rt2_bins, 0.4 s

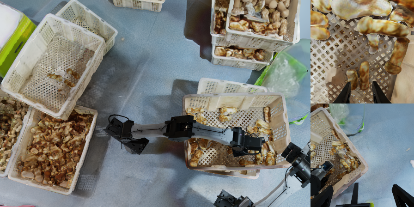R 279 -362 679, 46 -2 -89, -3 -100 1, 94. L 248 -168 402, 18 -17 -97, -74 -68 -1, 35. Camera -241 -17 2209, 24 16 -96, 56 -83 0

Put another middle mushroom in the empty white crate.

0 128 128 128 128 128 128 0 128 128 128 127 128 127 164
